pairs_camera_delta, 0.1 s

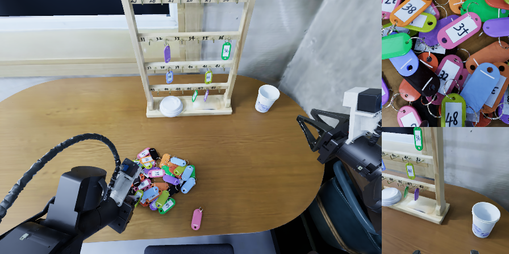R 257 -21 416, -44 -63 64, 90 -35 26, 38. L -155 182 498, 26 5 96, 88 40 -26, 29. Camera 548, 1 -56 -83

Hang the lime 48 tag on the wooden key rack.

R: position x=+0 y=+0 z=+0 grip=+1 | L: position x=+2 y=+14 z=+7 rotation rx=-1.7 ry=+0.7 rz=+0.7 grip=+1
